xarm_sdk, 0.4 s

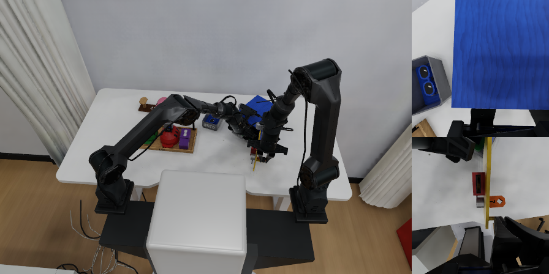R 201 -200 111, 1 1 -100, -21 -98 -1, 14. L 392 -135 43, 35 -30 -89, -64 -77 0, 58. Camera -478 -11 983, 67 3 -74, 5 -100 0
right.set_servo_cartesian([201.3, -199.6, 111.4, -179.2, -0.5, -11.9])
right.set_gripper_position(120)
left.set_servo_cartesian([392.3, -134.7, 43.0, 180.0, -27.4, -39.9])
left.set_gripper_position(491)

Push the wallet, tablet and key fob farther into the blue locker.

right.set_servo_cartesian([201.3, -199.7, 111.5, -179.2, -0.5, -11.9])
right.set_gripper_position(62)
left.set_servo_cartesian([391.7, -135.2, 40.3, 179.6, -27.8, -39.7])
left.set_gripper_position(495)
